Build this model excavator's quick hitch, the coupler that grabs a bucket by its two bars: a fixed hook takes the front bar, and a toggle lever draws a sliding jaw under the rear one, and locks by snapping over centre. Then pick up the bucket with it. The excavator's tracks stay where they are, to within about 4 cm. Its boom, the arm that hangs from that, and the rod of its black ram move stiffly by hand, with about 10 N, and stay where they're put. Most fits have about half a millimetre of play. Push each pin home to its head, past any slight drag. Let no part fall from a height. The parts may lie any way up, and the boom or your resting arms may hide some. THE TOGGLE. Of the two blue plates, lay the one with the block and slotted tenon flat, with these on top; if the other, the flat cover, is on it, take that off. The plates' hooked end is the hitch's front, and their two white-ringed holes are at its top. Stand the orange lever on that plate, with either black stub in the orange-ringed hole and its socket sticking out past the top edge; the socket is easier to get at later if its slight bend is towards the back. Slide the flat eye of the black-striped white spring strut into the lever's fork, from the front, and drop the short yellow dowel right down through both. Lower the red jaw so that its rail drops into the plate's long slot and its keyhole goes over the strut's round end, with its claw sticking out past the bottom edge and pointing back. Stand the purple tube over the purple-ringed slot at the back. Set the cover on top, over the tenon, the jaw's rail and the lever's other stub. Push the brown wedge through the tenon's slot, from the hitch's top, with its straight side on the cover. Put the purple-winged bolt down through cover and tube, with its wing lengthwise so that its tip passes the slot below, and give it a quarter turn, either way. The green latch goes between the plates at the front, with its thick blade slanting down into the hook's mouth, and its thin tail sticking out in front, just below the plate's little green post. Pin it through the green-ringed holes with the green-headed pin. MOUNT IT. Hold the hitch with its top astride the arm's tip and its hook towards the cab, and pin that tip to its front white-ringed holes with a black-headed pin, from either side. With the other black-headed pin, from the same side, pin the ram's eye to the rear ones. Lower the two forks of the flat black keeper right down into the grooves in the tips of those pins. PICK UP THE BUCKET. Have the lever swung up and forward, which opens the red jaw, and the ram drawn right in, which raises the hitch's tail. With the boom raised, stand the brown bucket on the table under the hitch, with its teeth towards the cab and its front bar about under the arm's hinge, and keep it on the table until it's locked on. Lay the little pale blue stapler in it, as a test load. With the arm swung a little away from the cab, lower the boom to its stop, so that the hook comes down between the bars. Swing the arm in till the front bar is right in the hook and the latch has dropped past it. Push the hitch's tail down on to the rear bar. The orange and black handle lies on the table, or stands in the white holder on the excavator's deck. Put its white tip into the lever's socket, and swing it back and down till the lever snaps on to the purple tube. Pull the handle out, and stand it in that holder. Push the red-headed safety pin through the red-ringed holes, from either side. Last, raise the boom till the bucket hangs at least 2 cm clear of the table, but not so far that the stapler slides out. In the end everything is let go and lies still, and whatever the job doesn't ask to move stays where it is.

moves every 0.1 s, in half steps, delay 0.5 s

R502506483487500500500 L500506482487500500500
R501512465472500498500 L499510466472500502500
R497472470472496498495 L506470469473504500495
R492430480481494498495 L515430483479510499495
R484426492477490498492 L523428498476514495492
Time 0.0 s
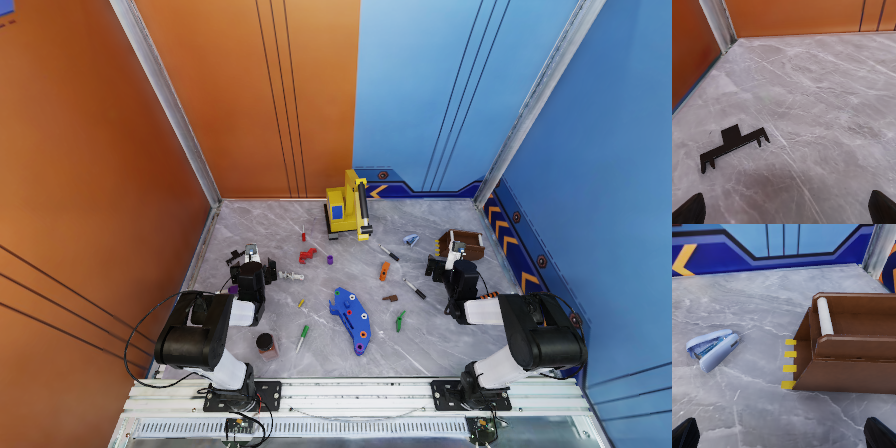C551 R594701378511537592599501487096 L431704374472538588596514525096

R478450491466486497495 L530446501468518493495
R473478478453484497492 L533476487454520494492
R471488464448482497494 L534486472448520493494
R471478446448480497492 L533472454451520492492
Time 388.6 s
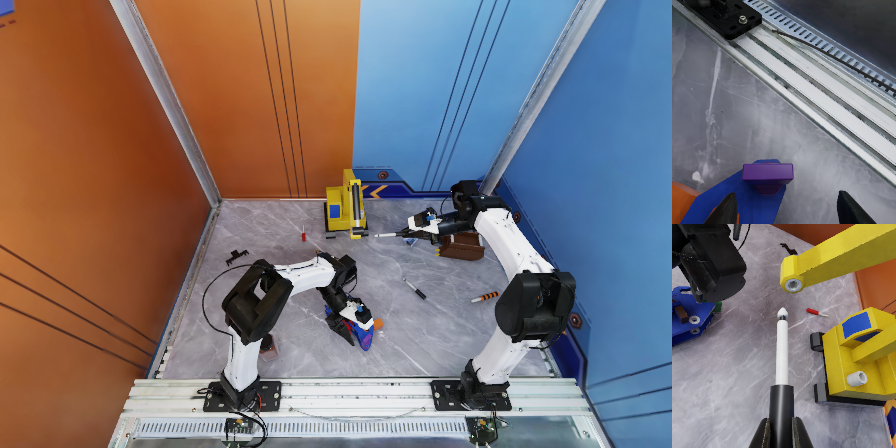C551 R551662371416552515491460591013 L519704311551562440428492431063

L458522633571478552500
L466522621562480543500
L478516592543484530500
L489506568533488520500
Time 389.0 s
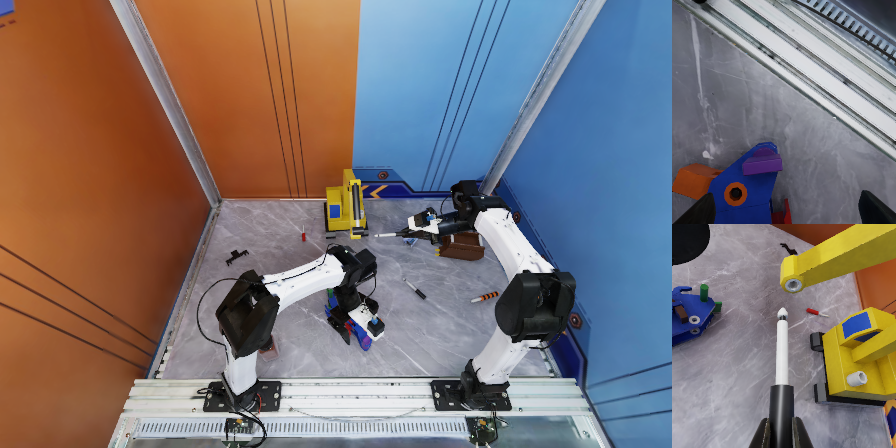C551 R551662371416552515491460591013 L518697312526587458421494439085

L496498545522492510500
L500496533515494505500
L500496522512496503500
L501496521510498503500
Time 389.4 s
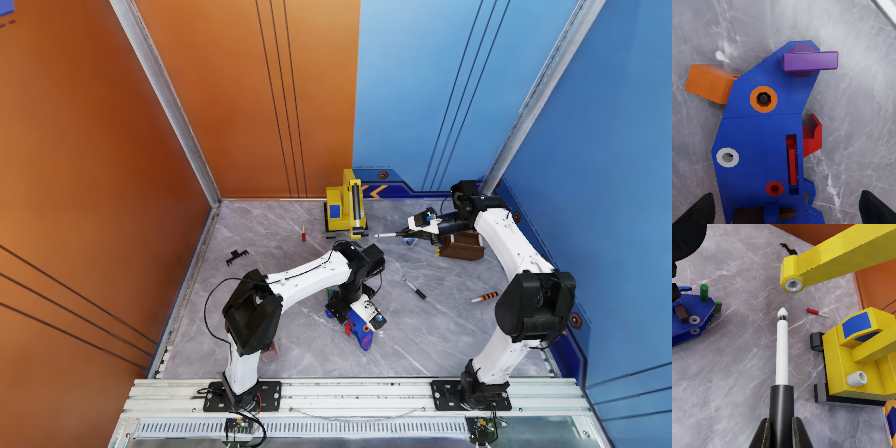C551 R551662371416552515491460591013 L513701327506599488427496432085

L502496519508498502500
L503496517508498502500
L504496515506498501500
L504500511
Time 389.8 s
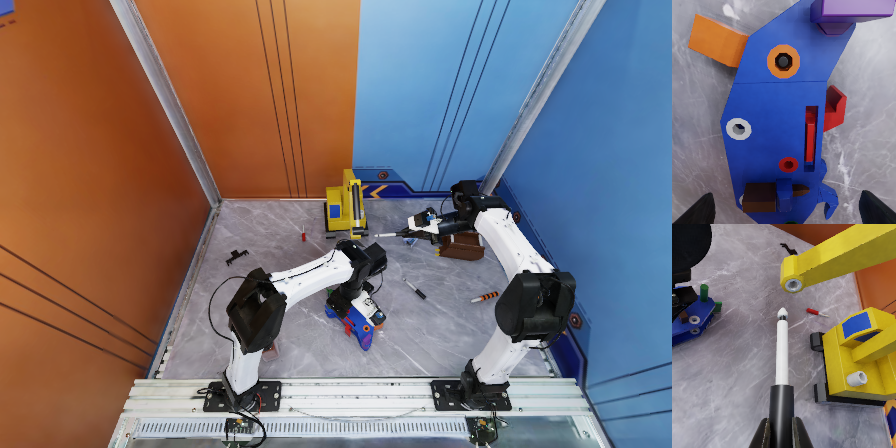C551 R551662371416552515491460591013 L512701332501600496429498430085

L501500507
hold
hold
hold
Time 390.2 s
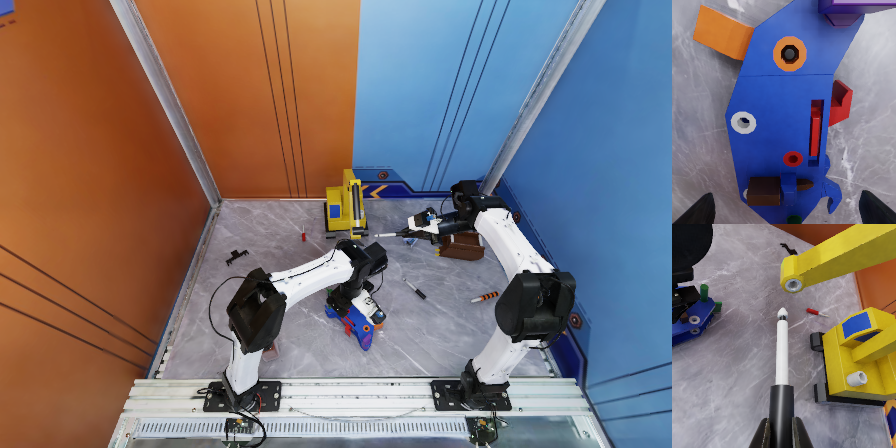C551 R551662371416552515491460591013 L512701333500600499429499429085

hold
L506510505502500496500
L513520511505500494500
L508542506502500496500
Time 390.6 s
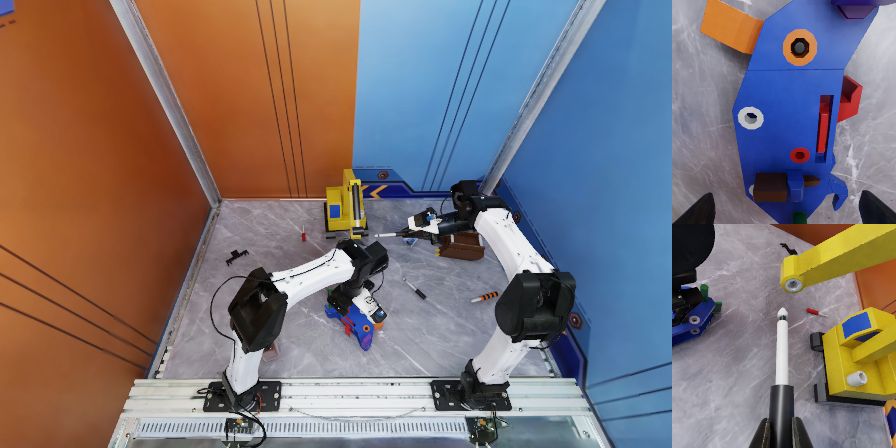C551 R551662371416552515491460591013 L512701334500600500429500429085

L498562499
L492566494
L492560494496500503500
L494544495496500503500
L494536495
L490528493
L488522492
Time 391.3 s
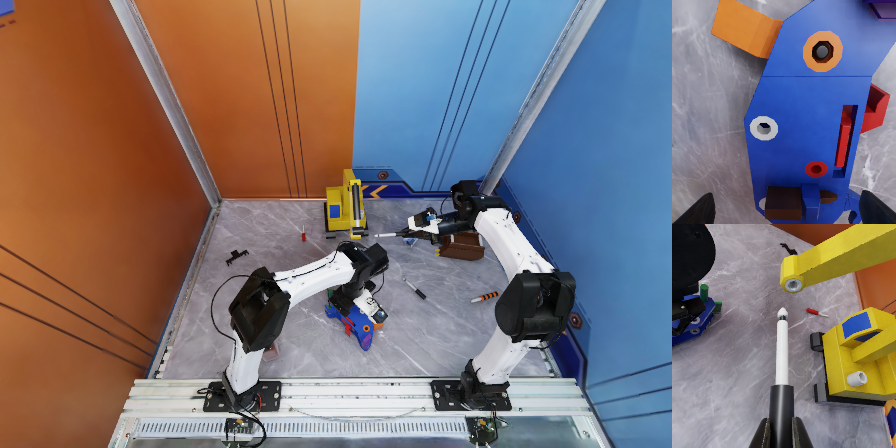C551 R551662371416552515491460591013 L514706335502600502429503429085

L491516491
L489514490
L489514490496500505500
L491510491
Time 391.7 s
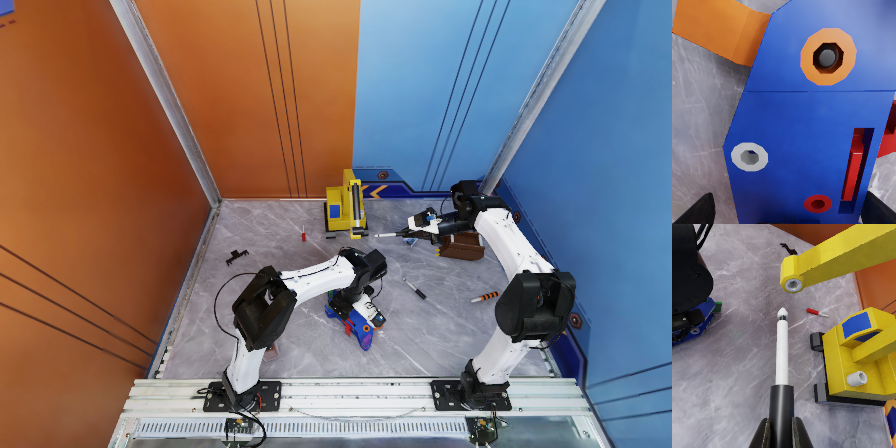C551 R551662371416552515491460591013 L514711335501600502429502429085

L494506495
L495504496
L497502496
hold
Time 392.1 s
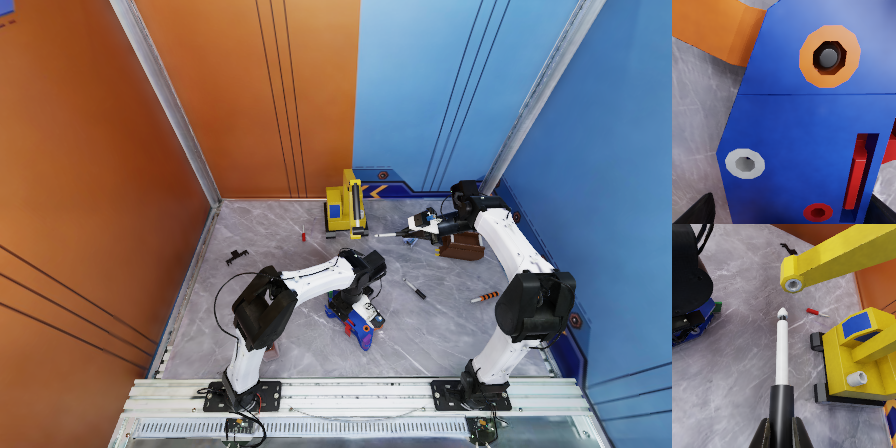C551 R551662371416552515491460591013 L513712335501600501429502429085

hold
L499500497500500500460
L499498497500500500460
L500498500500500500460
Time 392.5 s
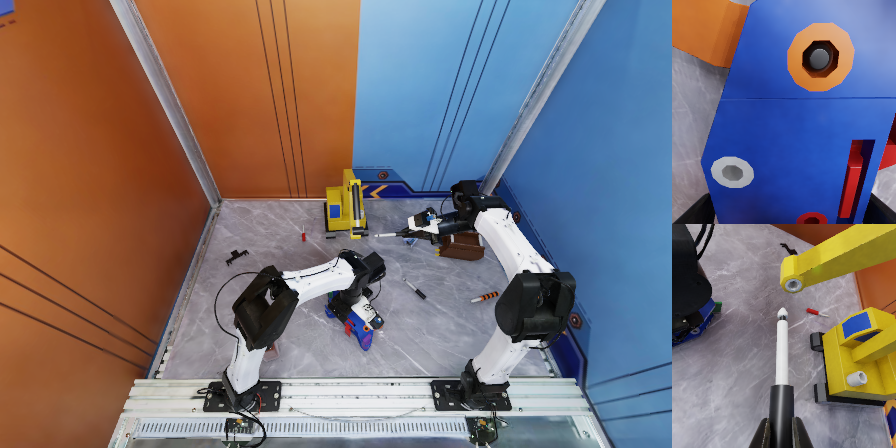C551 R551662371416552515491460591013 L512713335500600501429500429085

L500500500500500500460
L500498500500500500460
L495490493496500503490
L486480487495500506490
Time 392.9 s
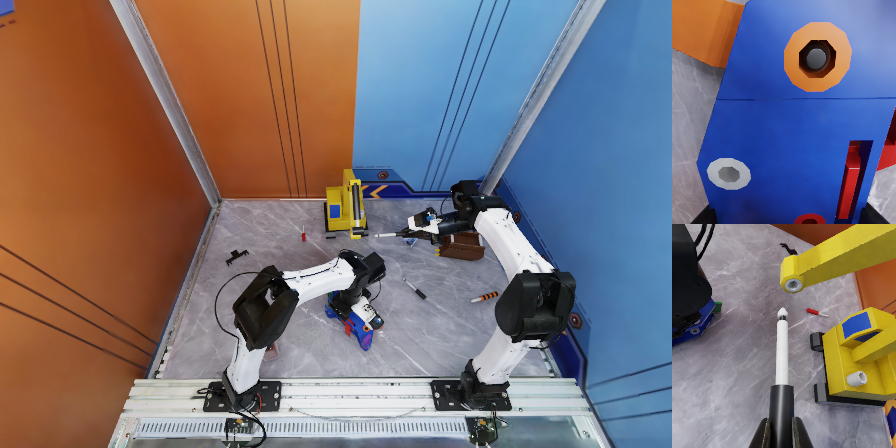C551 R551662371416552515491460591013 L512714334500600500429500429071

L497456492497502501490
L507430499499504493490
L528414520509510467490
L550404539520516441490
L530410539531524417490
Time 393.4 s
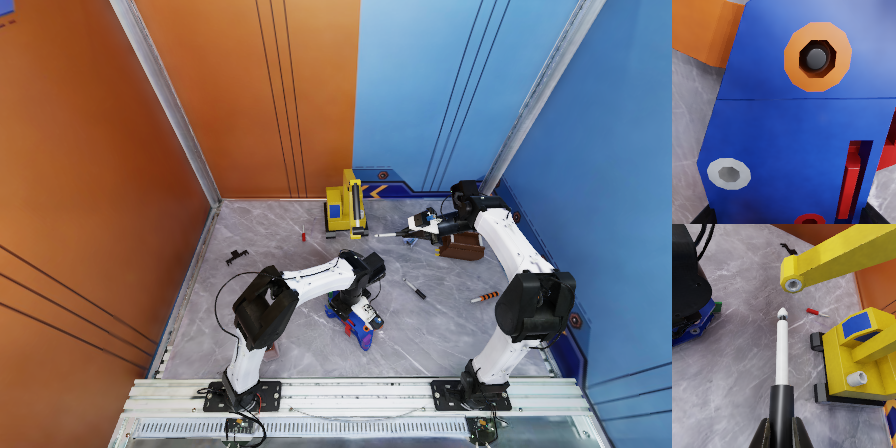C551 R551662371416552515491460591013 L512714334499600500430500429071

L511414532537528405490
L498422523540534397490
L509418528545536393490
L533402547554538384490
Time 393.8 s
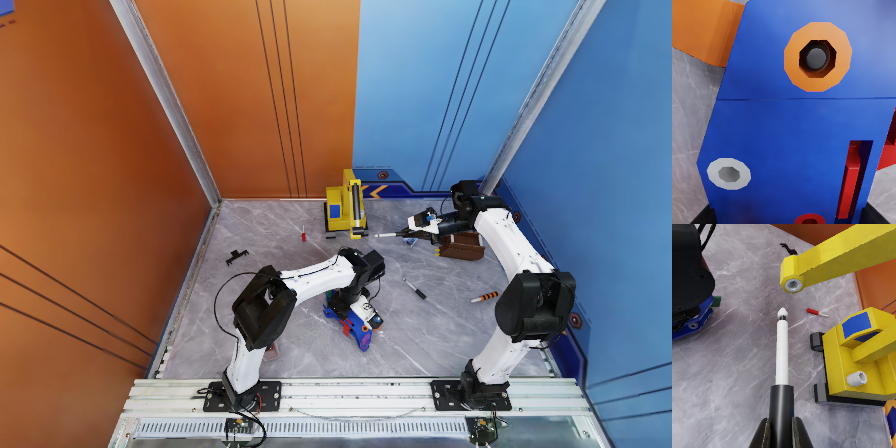C551 R551662371416552515491460591013 L511710334501600498429499429071

L543384558560538380490
L545376573563538384490
L540366579565536387490
L533354584565532396490
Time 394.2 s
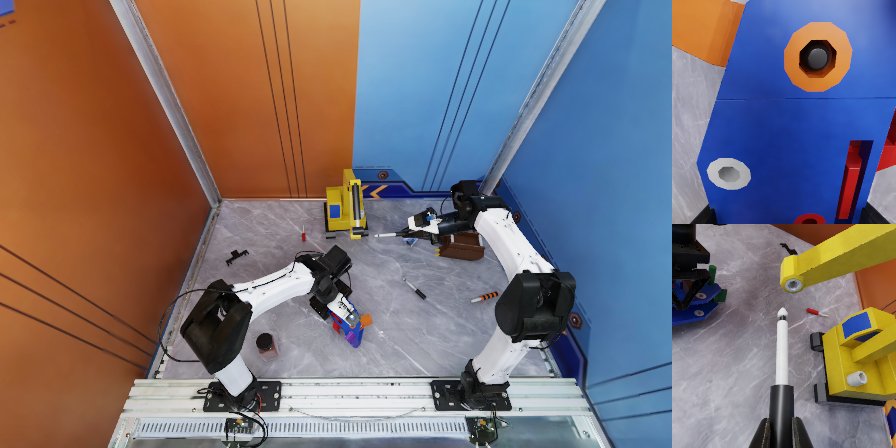C551 R551662371416552515491460591013 L502707334533594504431527433071

L529342587566528399490
L528336576564530409490
L523338562560532416490
L518358542554534428490
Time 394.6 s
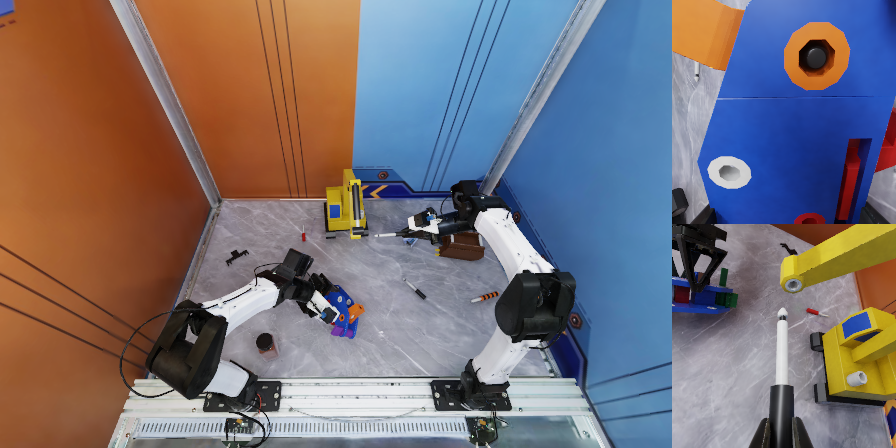C551 R551662371416552515491460591013 L500703340572568513450564441071

L509378527551534440490
L513396515544528455490
L520404510541524466490
L538398505540518477490
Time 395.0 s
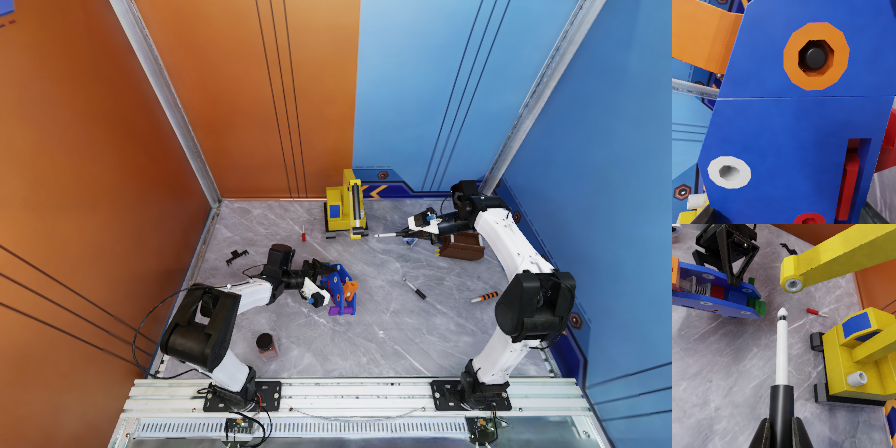C551 R551662371416552515491460591013 L500696354591536521478585452071

L552394507540514481490
L564392506538512485490
L568396506536510486490
L556402509535506488490
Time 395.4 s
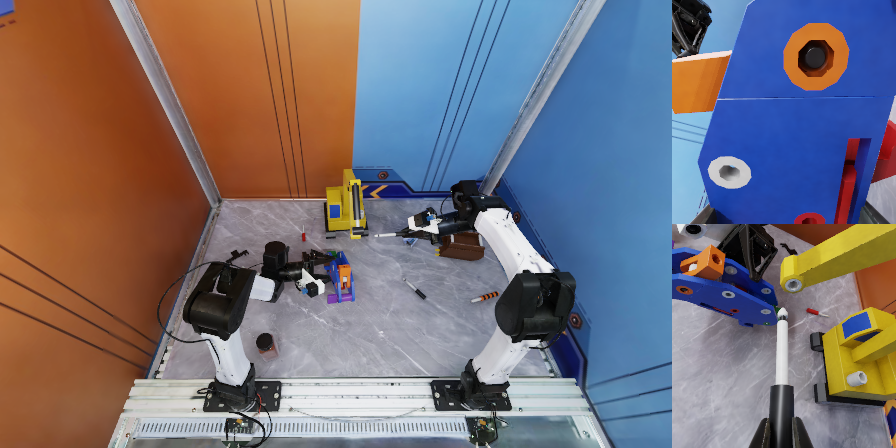C551 R551662371416552515491460591013 L501692360598513518496590456071

L542408509533504487490
L526418510530500488490
L515422510530500488490
L511424510530500488490
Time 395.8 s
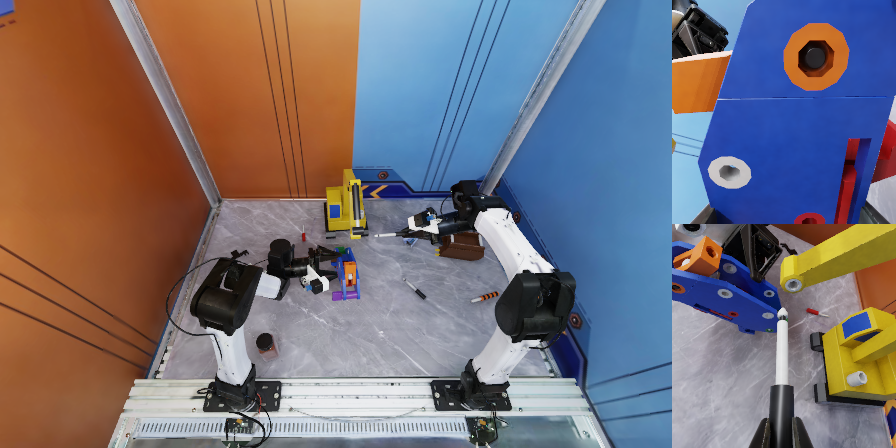C551 R551662371416552515491460591013 L507687361599508513498591460071

L508424511530500488490
L508422511530500488490
L509422509530500488490
L508428506530500488490
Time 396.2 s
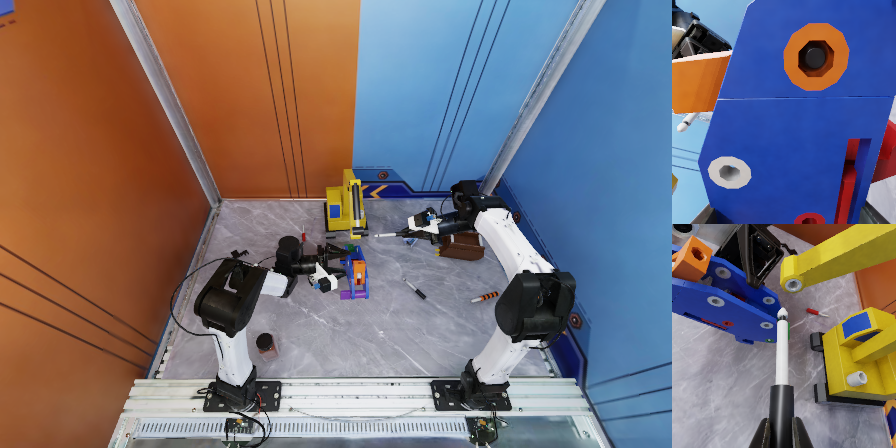C551 R551662371416552515491460591013 L513684360599507510498593462071

L506438501527500491490
L504452497521502493490
L501468498516500494490
L500484500511500496490
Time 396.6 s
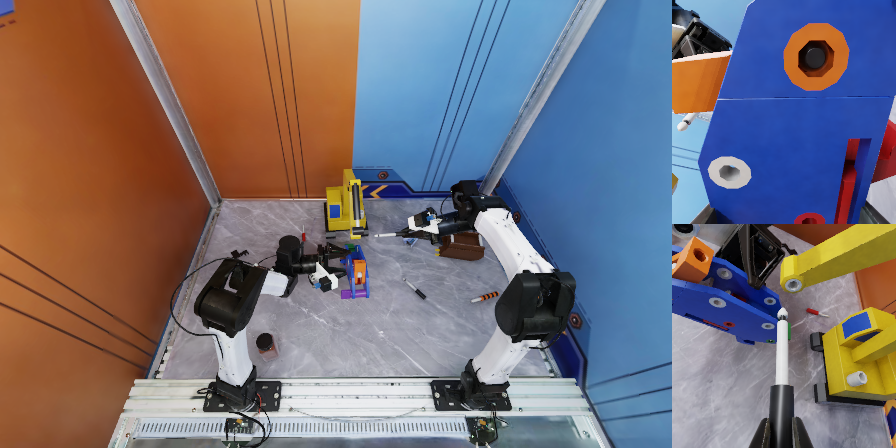C551 R551662371416552515491460591013 L514683361599506511498593463071

hold
hold
L498506499
L500506500
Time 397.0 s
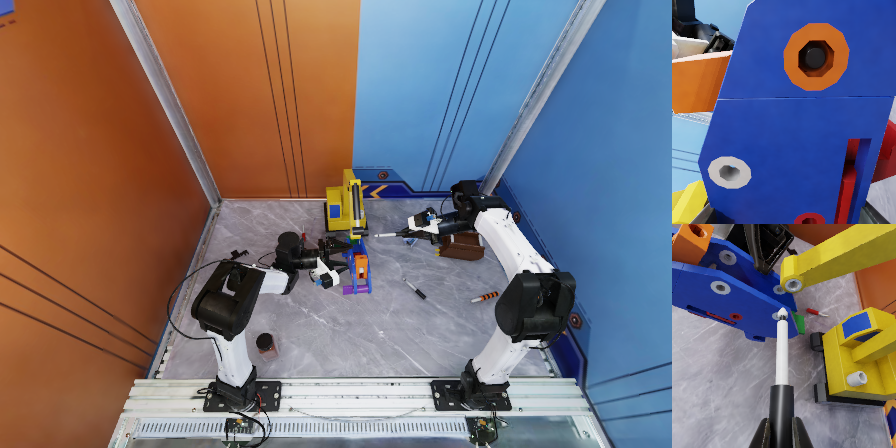C551 R551662371416552515491460591013 L515676362599502511501596471071

L500506500
L500506500
L500506500
L500506500
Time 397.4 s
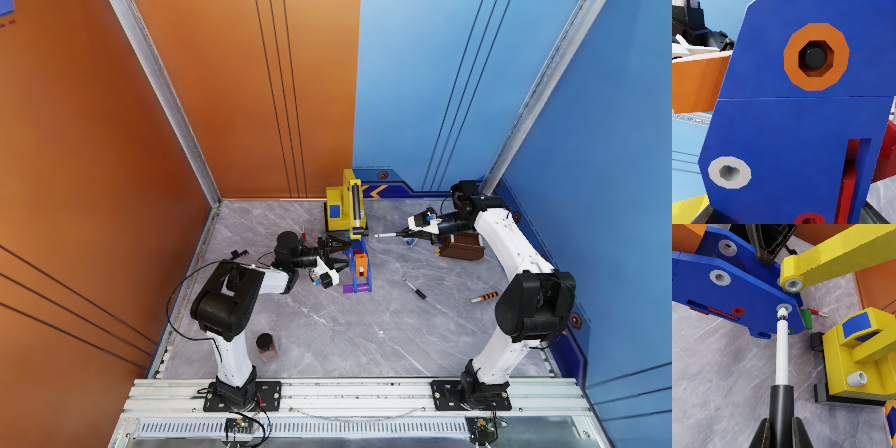C551 R551662371416552515491460591013 L515674362599500511503597475071

L500506500
L500506500
L498504499
L498502499
L498500499
L498496499500500500490
L499494497
L499492497
L497492496
L499492497
L497490496
L497488496496502500490
L497482496
L499478497
L499476497496504500490
L500474500
L499470502
L499468502
L499472502
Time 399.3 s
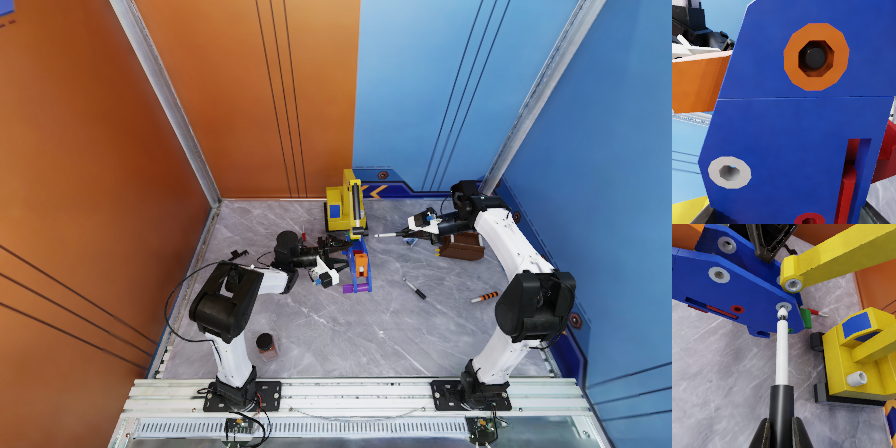C551 R551662371416552515491460591013 L515673361599500510502597474071

L499480502
L499486502
L499488502
L501488503
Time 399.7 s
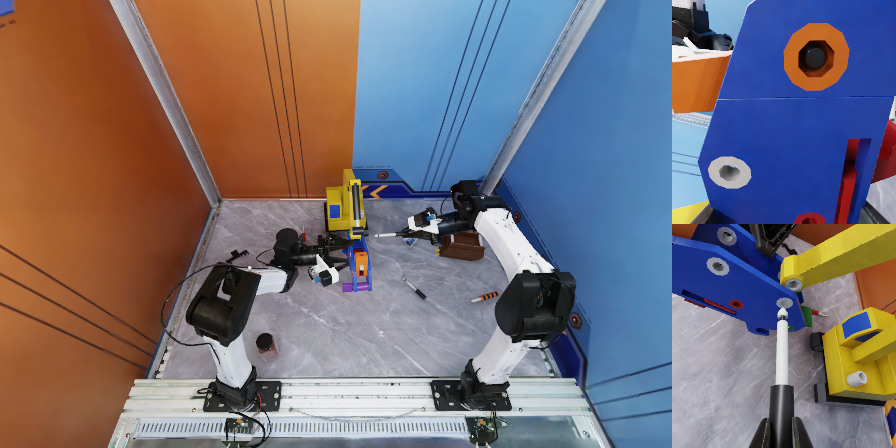C551 R551662371416552515491460591013 L515671361600501509502596472071

L499488502
L499486502
L499488502
L502490501
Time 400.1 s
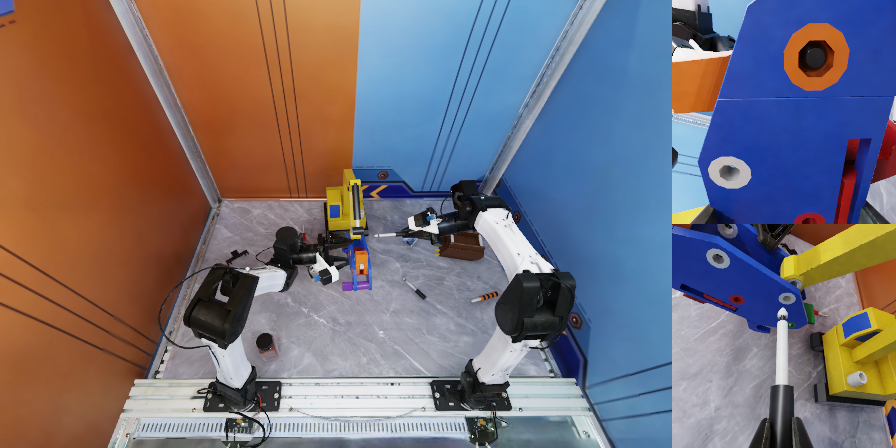C551 R551662371416552515491460591013 L515670361600501509502596472071

L500494500
hold
hold
hold
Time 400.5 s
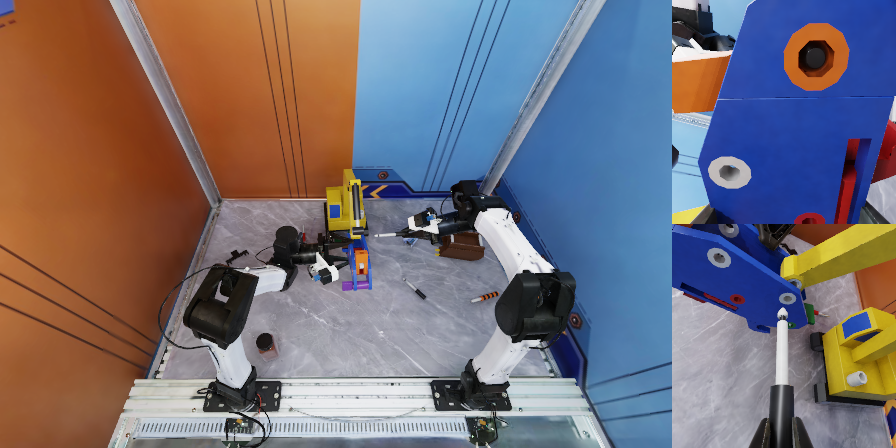C551 R551662371416552515491460591013 L515669361600501509502596471071

L501496498505502498490
L501494498506502496490
L501494498508502497490
L500494500507502499490
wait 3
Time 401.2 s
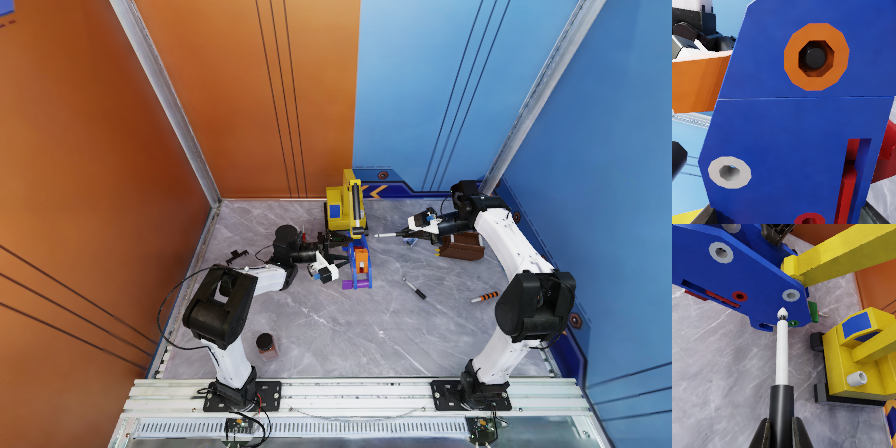C551 R551662371416552515491460591013 L515668361600500509502596472071

hold
L501504503
hold
hold
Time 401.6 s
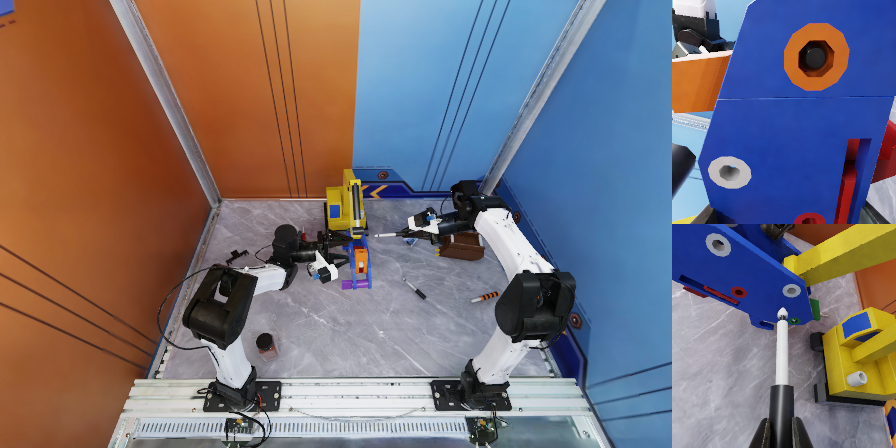C551 R551662371416552515491460591013 L515667361600499507502596474071

L501504503
hold
L501504503
L499504502
L499504502
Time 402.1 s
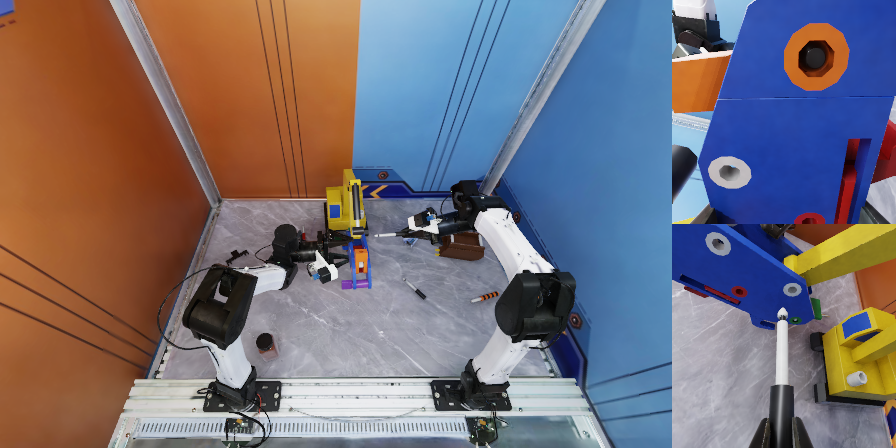C551 R551662371416552515491460591013 L515667361600499507502597475071

L501504503
L501506503496498498490
L502506505
L500508504496496500490
L501510503493498501490
L501510503493498501490
L501510503493498501490
L501510503493498501490
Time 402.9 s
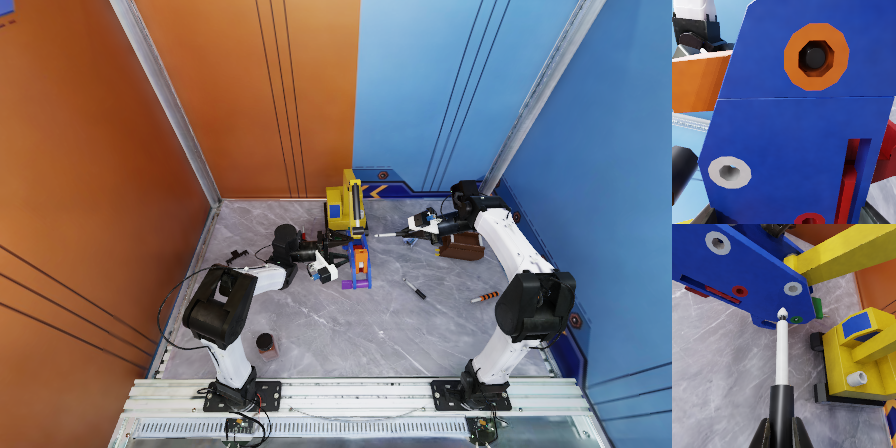C551 R551662371416552515491460591013 L515666361600499507503597476071

L501510503493498501490
L501510503493498501490
L502508501493498501490
L500508500
L501506498
L501506498
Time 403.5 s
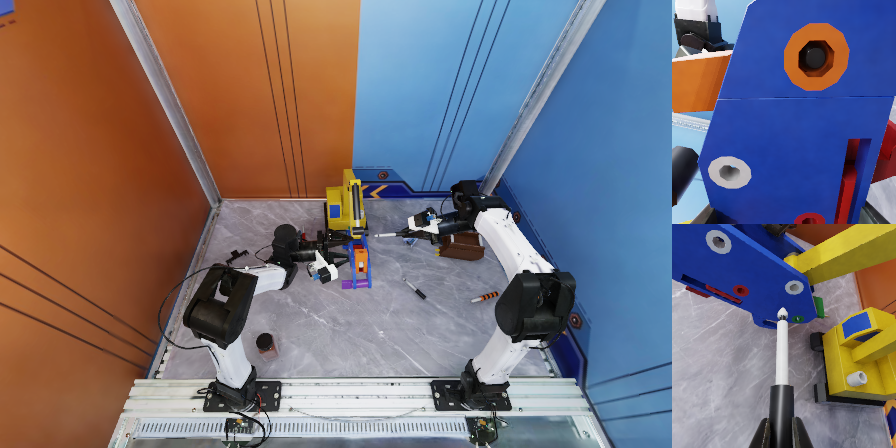C551 R551662371416552515491460591013 L515666361600499507503597477071

L499506497
L499506497
L500504496
L500504496
